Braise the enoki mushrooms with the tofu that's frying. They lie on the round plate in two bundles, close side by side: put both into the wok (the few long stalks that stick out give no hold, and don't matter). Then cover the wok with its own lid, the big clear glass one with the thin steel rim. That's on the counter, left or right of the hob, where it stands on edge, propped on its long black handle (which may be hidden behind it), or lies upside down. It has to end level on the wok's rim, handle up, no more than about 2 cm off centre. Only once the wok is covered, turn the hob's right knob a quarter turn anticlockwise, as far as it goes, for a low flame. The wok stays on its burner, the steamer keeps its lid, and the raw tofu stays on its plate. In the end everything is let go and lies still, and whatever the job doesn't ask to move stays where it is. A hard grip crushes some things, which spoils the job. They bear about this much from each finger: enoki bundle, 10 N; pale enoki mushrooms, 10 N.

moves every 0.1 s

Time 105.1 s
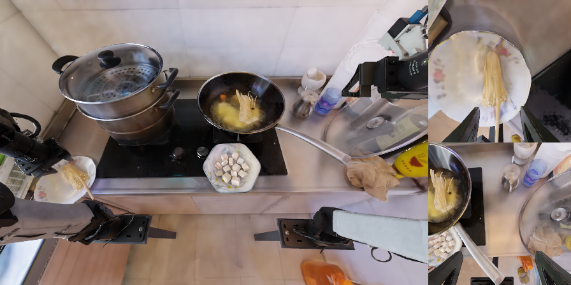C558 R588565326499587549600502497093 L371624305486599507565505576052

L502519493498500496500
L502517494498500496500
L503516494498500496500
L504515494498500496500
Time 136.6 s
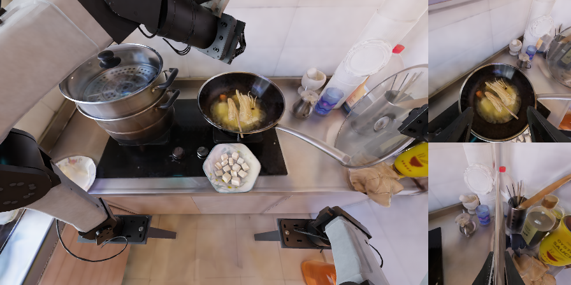C558 R619570316542538582589501454014 L510547348555553565575504434067

R461431509520482477490
R463433509520483478490
R465433507520483481490
R460433509520482477490
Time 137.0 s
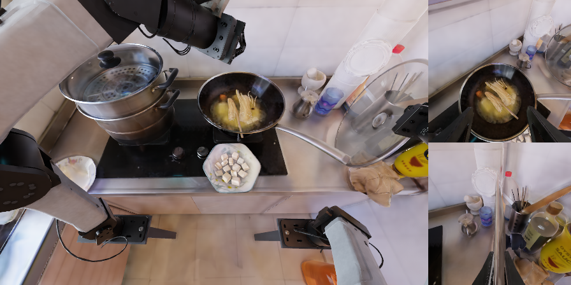C558 R615569317540535585591494459014 L510547348555553565575504434067

R463435508520483479490
R465435506520484481490
R461434506521482478490
R464434506521483478490
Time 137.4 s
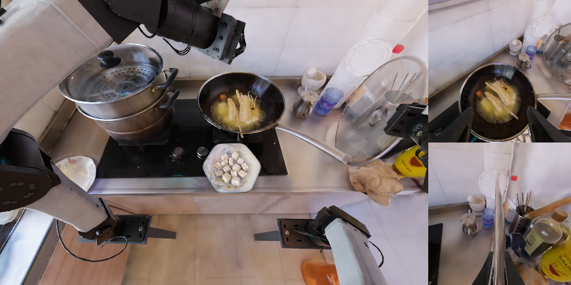C558 R612569319538531587593487464014 L510547348555553565575504434067

R465433504520484481490
R471433500520487484490
R462434504521484479490
R463434503521484479490
